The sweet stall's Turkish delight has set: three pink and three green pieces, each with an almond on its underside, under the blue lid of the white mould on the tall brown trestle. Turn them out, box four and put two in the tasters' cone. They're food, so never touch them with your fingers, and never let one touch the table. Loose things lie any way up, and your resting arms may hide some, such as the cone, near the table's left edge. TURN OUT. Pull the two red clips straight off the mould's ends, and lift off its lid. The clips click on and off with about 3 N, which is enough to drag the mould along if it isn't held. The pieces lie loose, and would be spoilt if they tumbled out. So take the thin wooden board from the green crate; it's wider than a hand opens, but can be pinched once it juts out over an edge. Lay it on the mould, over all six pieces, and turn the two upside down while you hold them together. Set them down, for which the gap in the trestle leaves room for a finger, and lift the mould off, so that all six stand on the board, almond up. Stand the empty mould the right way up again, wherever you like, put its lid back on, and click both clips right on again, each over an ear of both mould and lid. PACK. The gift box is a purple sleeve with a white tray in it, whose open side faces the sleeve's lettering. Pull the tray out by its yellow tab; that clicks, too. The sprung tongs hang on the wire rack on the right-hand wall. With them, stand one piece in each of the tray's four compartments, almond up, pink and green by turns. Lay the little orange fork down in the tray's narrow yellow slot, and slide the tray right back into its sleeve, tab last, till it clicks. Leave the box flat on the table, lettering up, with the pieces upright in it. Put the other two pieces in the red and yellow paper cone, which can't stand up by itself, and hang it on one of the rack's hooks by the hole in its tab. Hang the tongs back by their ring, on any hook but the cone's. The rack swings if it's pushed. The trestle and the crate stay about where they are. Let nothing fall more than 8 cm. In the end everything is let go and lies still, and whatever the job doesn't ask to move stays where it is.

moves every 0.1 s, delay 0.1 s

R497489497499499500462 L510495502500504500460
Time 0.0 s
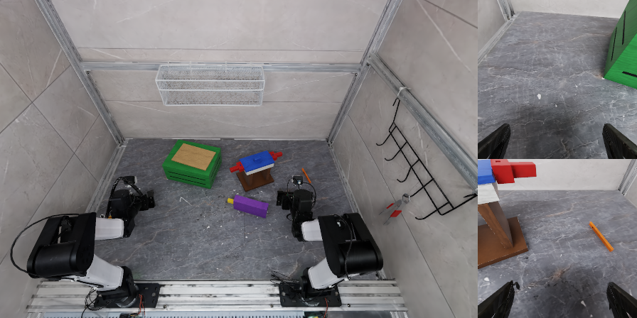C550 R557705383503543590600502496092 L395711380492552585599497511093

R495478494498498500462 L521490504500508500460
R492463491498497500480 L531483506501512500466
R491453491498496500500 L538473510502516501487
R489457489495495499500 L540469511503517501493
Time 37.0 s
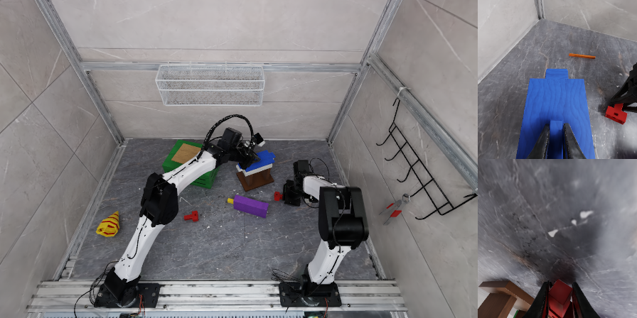C550 R553722380479592533480529407020 L521687409576558530538499407012

hold
R500500500500500500515 L499493500
R500500500500500500515 L499486500
R500500500500500500512 L498479499
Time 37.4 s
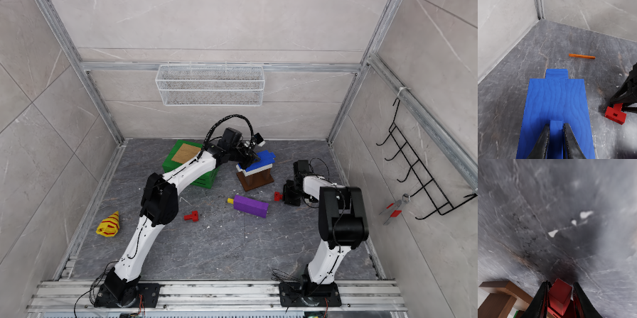C550 R553722380479592533480529407028 L521687409576557530537498407012

L497472498
R502488498 L494465496
R504475496500501500500 L492458495
R506464494 L489455493503500499500
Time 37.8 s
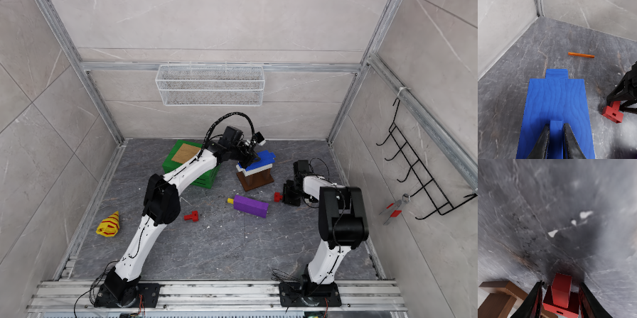C550 R553722379479592533480529406034 L521686409575560528537497407012

R506452495 L486452491504500498500
R504459499 L479445486505499497500
R504473499 L472437480506499497500
R503487497 L464432475506499496500
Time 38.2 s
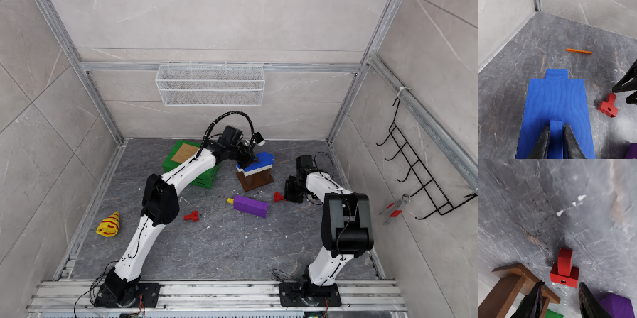C550 R553712378479592534479530407034 L518686406573563526537495407012

R503491498 L471434484508499495500
R503490501 L468435485509499494500
R503490502 L469439485509500494500
R502490503 L464443478508500495500
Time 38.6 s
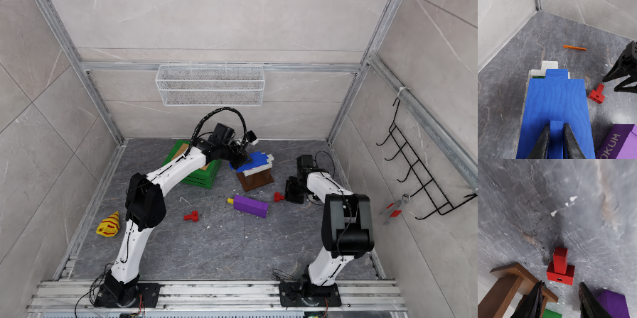C550 R553712377479593532479527406034 L510679400572564527539494408012

R500491503 L462438477509500494500
R500493502 L460435475510500493500
R500496501 L471439482510500493500
L470444482510500493500
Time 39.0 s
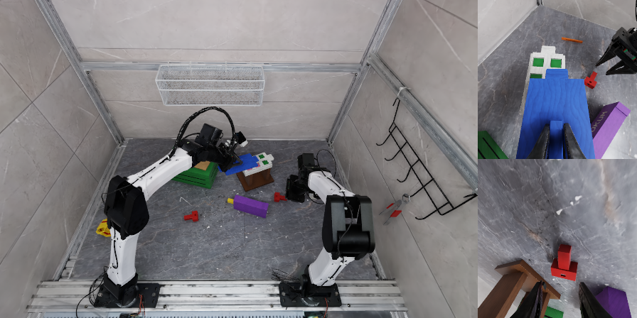C550 R554710378480592533479529407034 L499673394572564527540493409012

L467450480509500494500
L460456474507500496500
L456453475508500495500
L455453473509500495500
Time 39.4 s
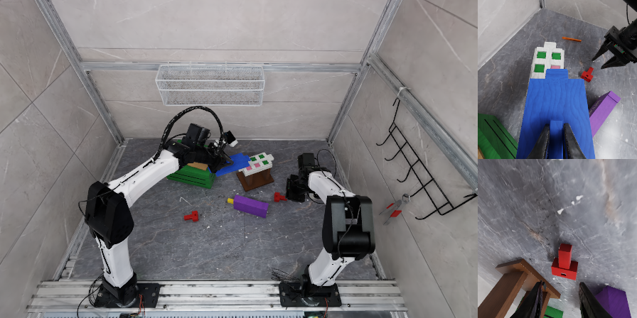C550 R554709378480592533479529407034 L490668389572563529542494409012

L454459470508500496500
L454465470507500497500
L455470470506501497500
L455473470506501497500
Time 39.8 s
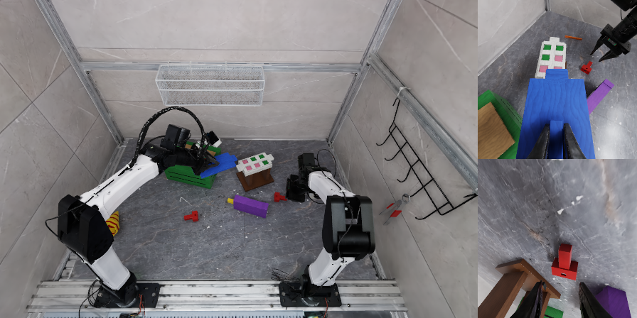C550 R554709378480592533479529407034 L477663383572561533544496410012

L468475476506501497500
L469479475506501497500
L467484475506502497500
L464487473505501498500
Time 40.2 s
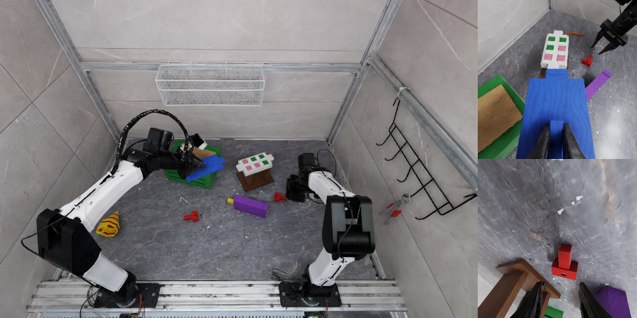C550 R554709378480592533479529407034 L466662379572561534546496411012

L462491477506501498500
L465496477506502498500
L473499478506502498500
L476506482506502498500
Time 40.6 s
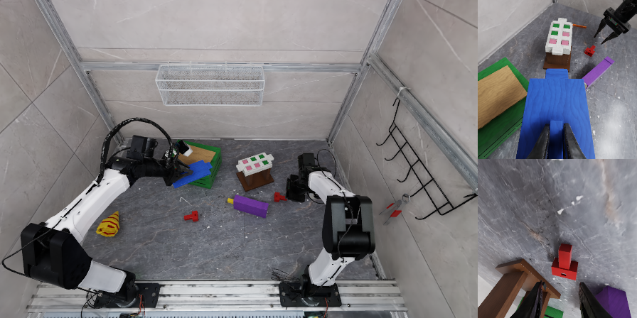C550 R554709378480592533479529407034 L454667375571561536548496412012

L480510485507503497500
L482507489508503497500
L485510495509502497500
L490511498510502497500
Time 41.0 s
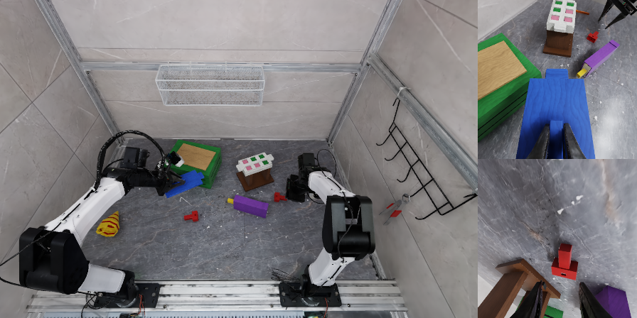C550 R554709378479592533479529407034 L446677371570563534549493413012

L491517500510502497500
L490520502510502497500
L490522506510502498500
L490524507509502498500
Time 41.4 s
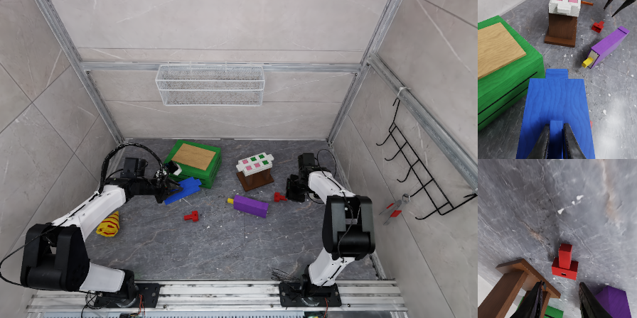C550 R554709378479592533479529407034 L443689371570562535549493413012

L494511506509502498500
L494511506510502498500
L494513507510502497500
L492523506508502497500
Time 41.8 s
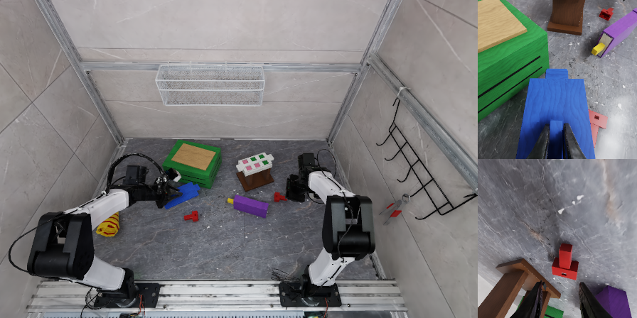C550 R554709378479592534479529407034 L440699372570562536549494413012

L494514504507502498500
L495511505508502498500
L496507507510502498500
L495512506509501498500
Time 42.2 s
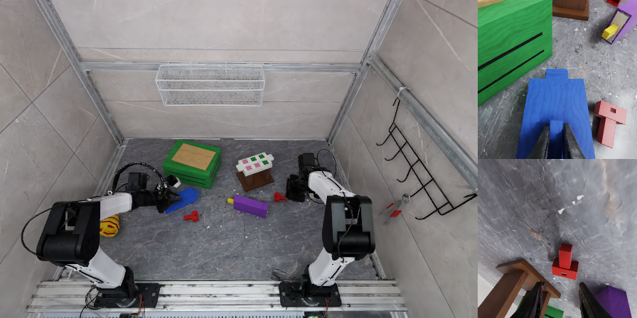C550 R554709378479592534479529407034 L438710373570561536549494413012

L496506503507501498500
L498500503507502498500
L499496505508502498500
L499499503507502498500
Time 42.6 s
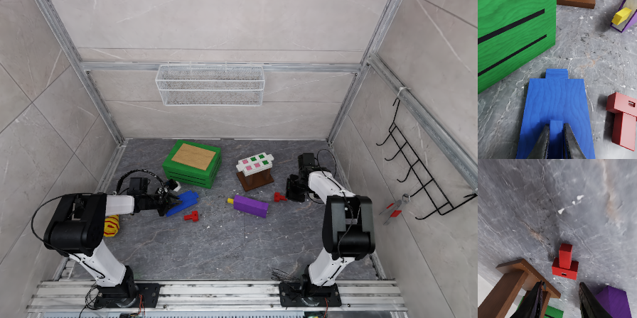C550 R554709378479592534479529407034 L437717374570561537550496413012

L499499501506501498500
L499497501505501498500
L499498500504501498500
L499500499503501498500
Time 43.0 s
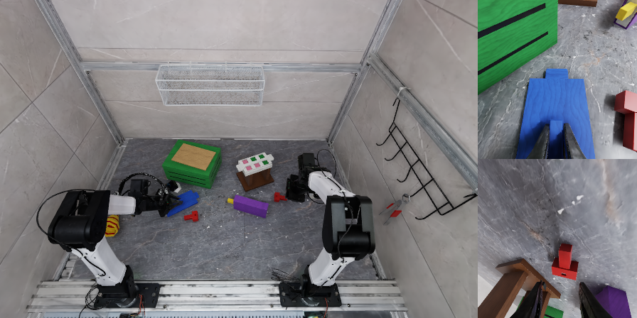C550 R554710378479592533479529407034 L437719375571559538549498413012

L498502497
L498505496
L497505496
L497505496
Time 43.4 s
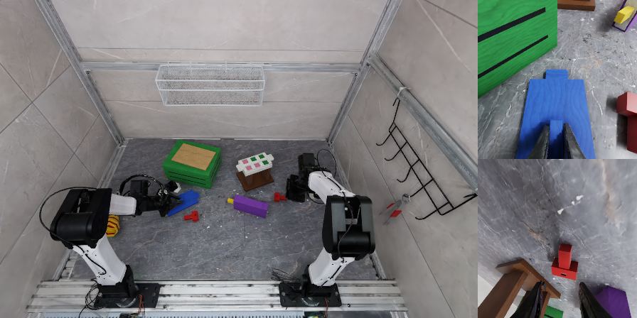C550 R554710378479592533479529407034 L437720376573556539548499412012

L496505495
L495505495499498503500
L495505495499498503500
L495505495499498503500
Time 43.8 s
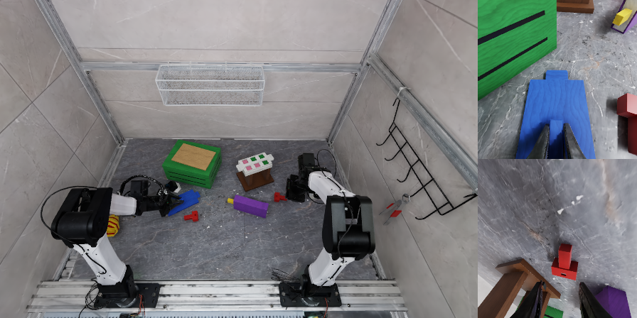C550 R554710378479592533479529407034 L438720376574555539547499412012

L495505495499498503500
L495505495498499503500
L495505495498499503500
L495505495498499503500
L495505495498499503500
L496505495498499503500
L496505495498499503500
L496504495498499503500
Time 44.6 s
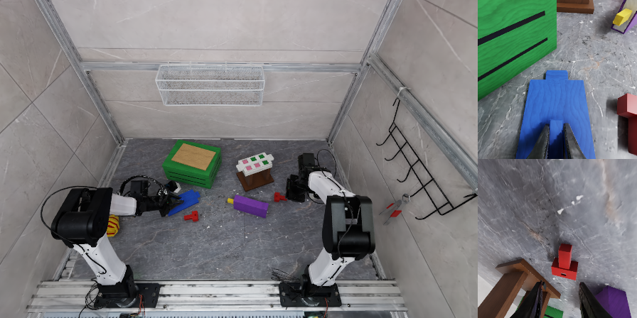C550 R554710378479592533479529407034 L438719376574555539547499412012

L496505495498499502500
L497505496498499502500
L498504497497499502500
L498504498497499501500
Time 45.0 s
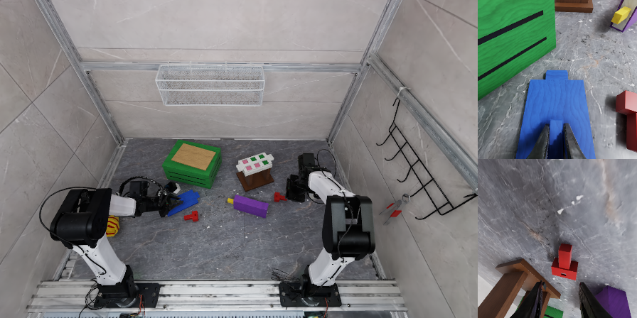C550 R554710378479592533479529407034 L437719375574555540547501412012

L498504498498498501500
L499504499
L499504499
L499504499
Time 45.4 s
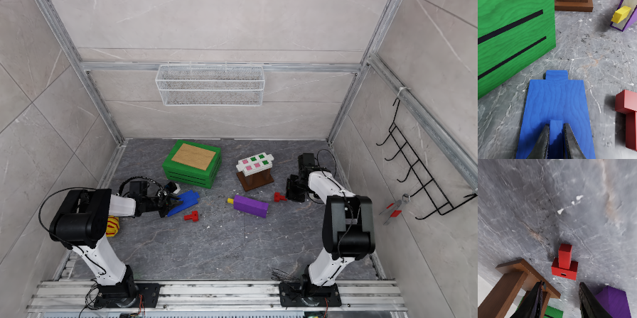C550 R554710378479592533479529407034 L437719375573555540547501412012

L499504499
L499504499498499501524
L499504499498499501524
L501503498497500500515
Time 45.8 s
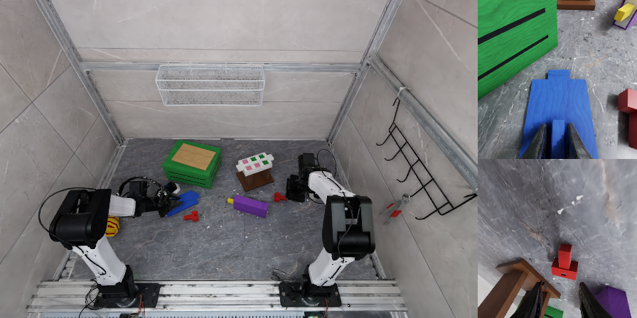C550 R554710378479592533479529407034 L436719376572556541548503412027

L504504495496501498500
L503503495496501498500
L503503495497501498500
L504503495497501498500
L504503495497501498500
L503490494496501499500
L502476494496500499500
L504462496496499499500
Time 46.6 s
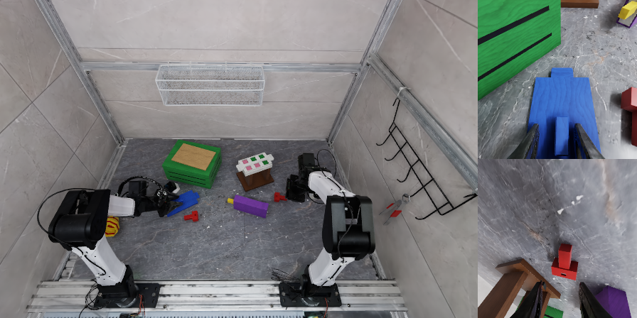C550 R554710378479592533479529407034 L435719375570558541550501413034

L508448503
L512430519504496496516
L514434525508497494516
L515429530508493494508
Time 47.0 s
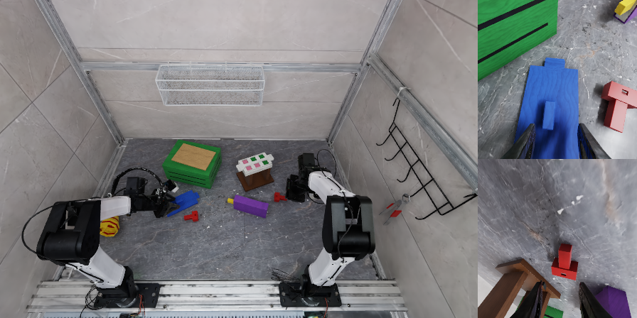C550 R554710378479592533479529407034 L434713371564567537554495416046

L515427534506488495500
L515434532507490494500
L516423539509486494500
L517428545508484494500
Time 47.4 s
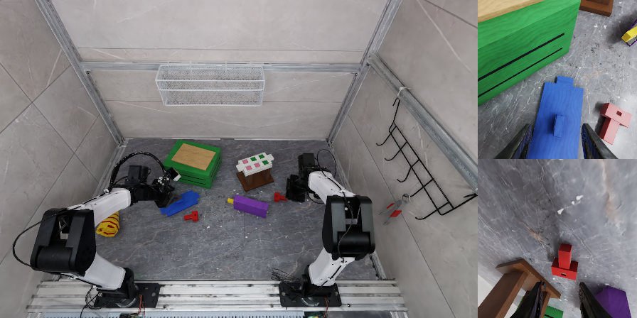C550 R554710378479592533479529407034 L435703376556572541563495423050

L517437540509488493500
L519436547510487493500
L519451549507487493500
L523456558507486493500
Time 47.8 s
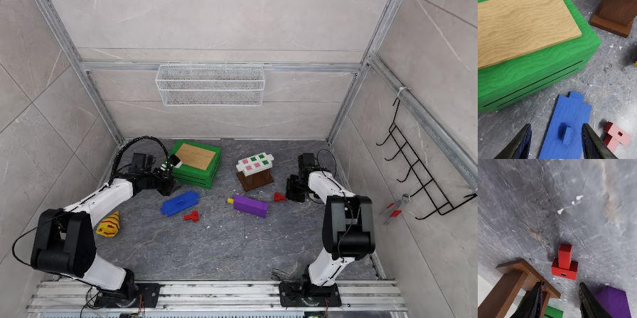C550 R554710378479592533479529407034 L436694384546575547574497433050

L526458557509489493500
L525463557509490492500
L525464559510490491500
L527465563511491491500
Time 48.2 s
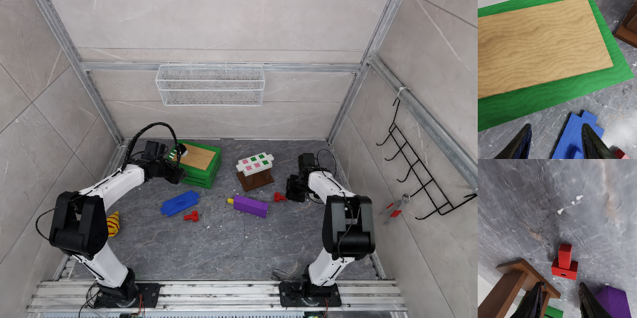C550 R554710378479592533479529407034 L439694396535580549582499443050

L525464549512494490500
L527463549512494490500
L528463552512494490500
L531464559512493490500
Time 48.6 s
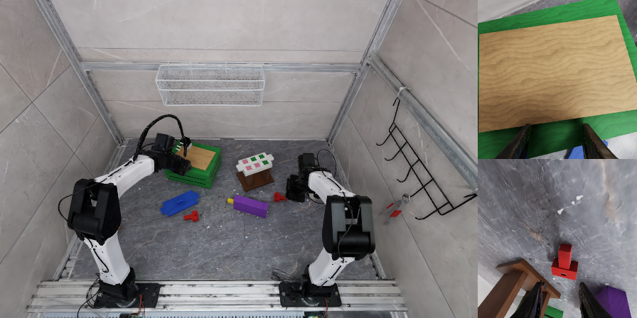C550 R554710378479592533479529407034 L442695407528581551587500451050

L529468549511495490500
L526472540509496490500
L525473536509497490500
L526474537509497490500
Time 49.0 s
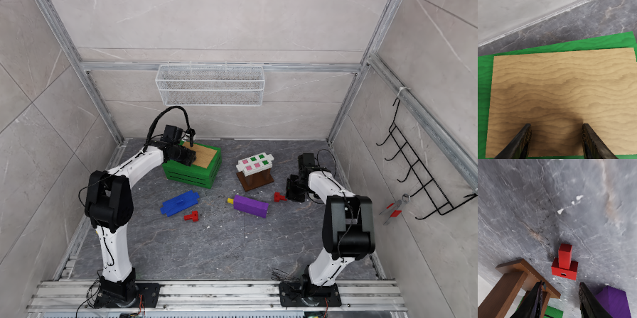C550 R554710378479592533479529407034 L445694418523581554591502458050

L526475534509498490500
L525475530509499490500
L524476526509500490500
L523477525509500490500
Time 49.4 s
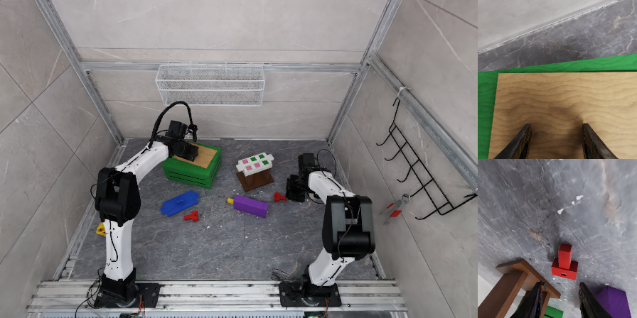C550 R554710378479592533479529407034 L446694424520581555592503462050

L524477525509500490500
L524478526509500490500
L525478525509501490500
L524478522509501489500
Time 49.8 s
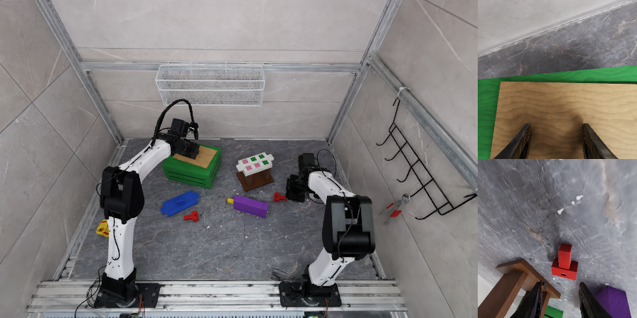C550 R554710378479592533479529407034 L447694427518581556593504464050

L523478518509502489500
L522478517509502489500
L522478516509503489500
L522478517509503490500
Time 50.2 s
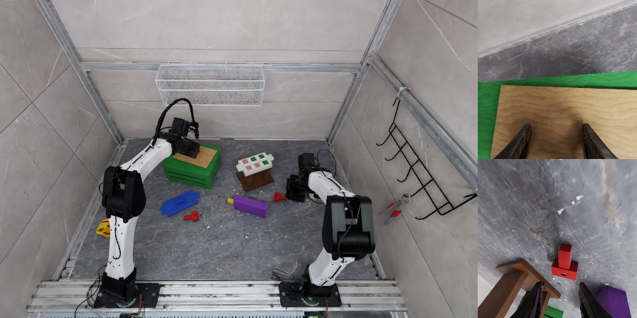C550 R554710378479592533479529407034 L447694428517581556594504465050

L522478517509503490500
L522478515509503490500
L518479513508503491500
L514479512508503493500
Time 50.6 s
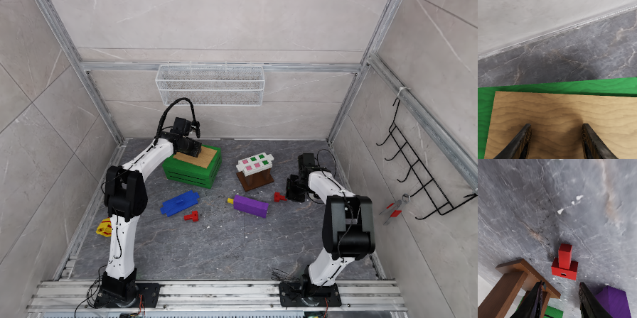C550 R554710378479592533479529407034 L450694429520580556594501465050

L508480511508502495500
L504485509506501497500
L501490505504500498500
L499493502
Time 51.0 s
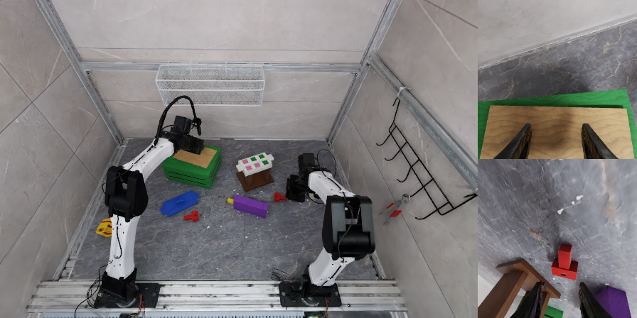C550 R554710378479592533479529407034 L453690431525576560593498463050

L498495501
L497496500
L497497499
L498498499
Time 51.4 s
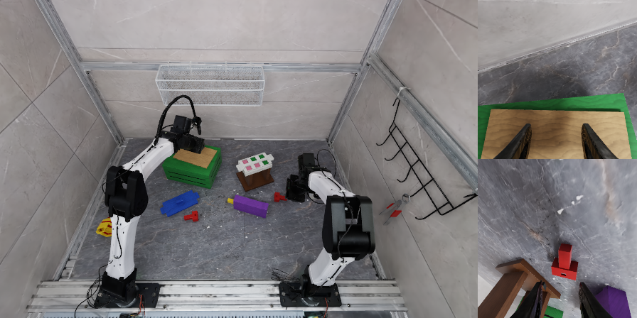C550 R554710378479592533479529407034 L453689432526575561593498463050

L499498498
L499497498
L499498498
L499498498
L499498498
L499498498
L499498498
L499498498
L499498499
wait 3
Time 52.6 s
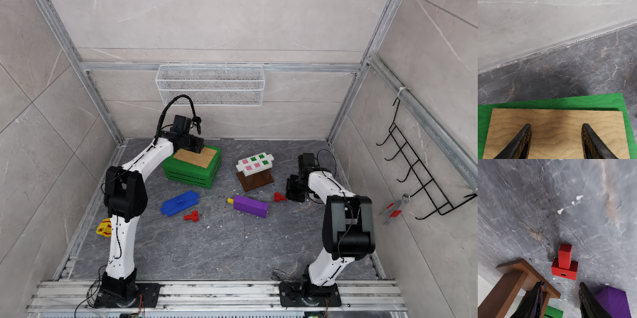C550 R554710378479592533479529407034 L453689432526575561593498463050

hold
L504506508504501499500
L508509515508501497500
L508509517510501497500
L508508520509501497500
L508507520507501498500
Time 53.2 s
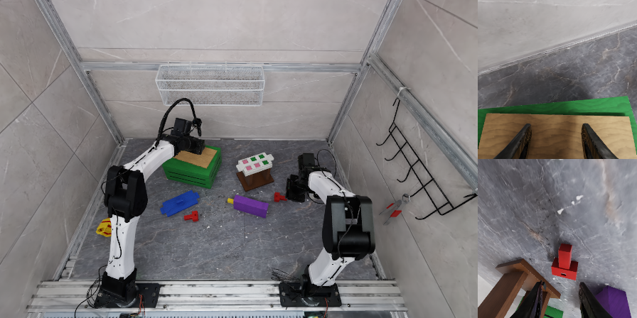C550 R554710378479592533479529407034 L454691434527572564593498463050

L508509520505501498500
L507513516
L506517516
L506519515
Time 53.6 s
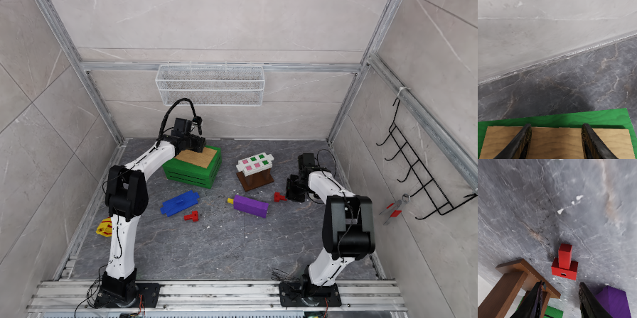C550 R554710378479592533479529407034 L455690436528568567593498463050

L506520516
L506520516
L506520516
L505518513
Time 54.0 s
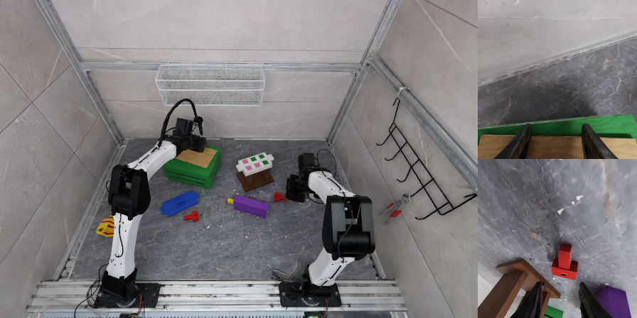C550 R554710378479592533479529407034 L455692439528568568593498463050

L505516511
L504515509
L504515509
L504516508
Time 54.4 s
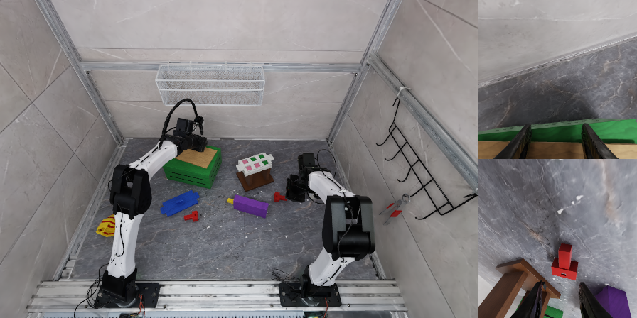C550 R554710378479592533479529407034 L456692440528568568593498463050

L504516508
L503515506
L502509504
L501504502
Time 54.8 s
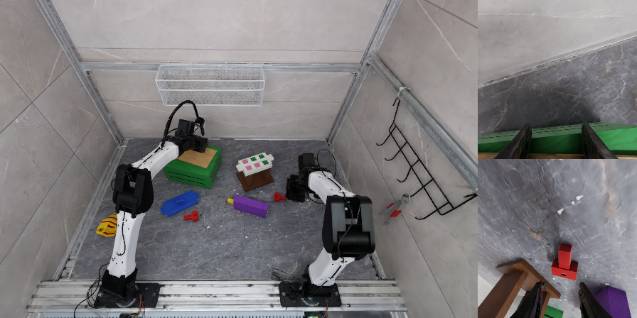C550 R554710378479592533479529407034 L456695441529568568593498462050

L500504500
L500503499
L499503498
L499503498
L500503498
L499503498
L499503498
L499503498
L499503498
R495495496501497497510 L496504492
R491491491502494494510 L492505486
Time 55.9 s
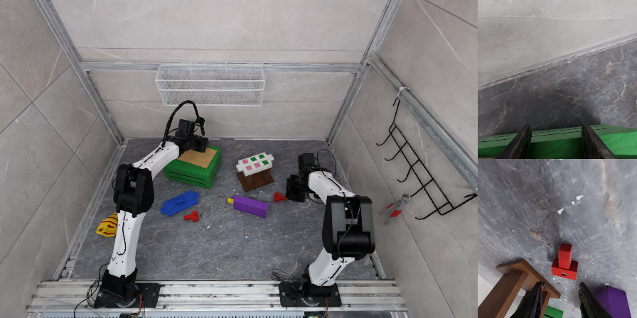C550 R554710378479592533479529407037 L457695442529567568593498462050

R487481482503490489505 L489505479498499501500
R483473475505486484500 L487505473496499502500
R482469470505484480500 L487507468494500503500
R485471468505484478500 L487507469494500502500
